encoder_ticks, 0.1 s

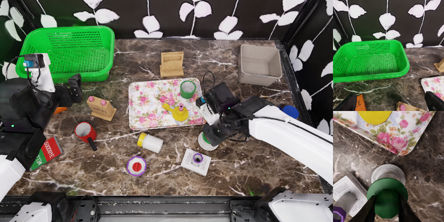R joints 31 83 51 -47 1 -1, 237 -164 78, 17 9 -98, 53 -85 1, 30. L joints -6 53 34 0 -3 0, 347 293 241, 94 -1 -33, -1 -100 0, 93. Camera -3 -2 719, 45 -1 -89, 0 -100 1
2403,2993,2633,1508,2054,2034,30,1976,2647,2440,2052,2012,2045,93

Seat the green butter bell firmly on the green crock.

2395,3013,2613,1544,2051,2032,18,1976,2647,2440,2052,2012,2045,93
